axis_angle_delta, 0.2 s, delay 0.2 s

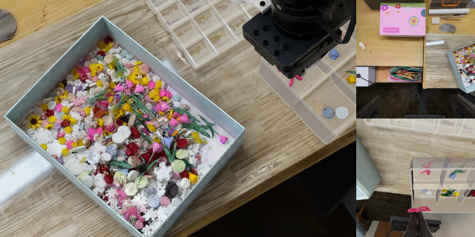R 260 -189 96, -22 -2 -98, 17 -99 -2, 3. L 273 278 312, 46 2 -89, 2 -100 -1, 95. Camera 58 74 844, 27 -15 -95, -50 -87 0

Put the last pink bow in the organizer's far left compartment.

right position: 0.8 -1.5 -4.0; rotation: -0.67 -0.73 0.15 0.9; gripper: 0.1
left position: 0.0 0.0 0.0
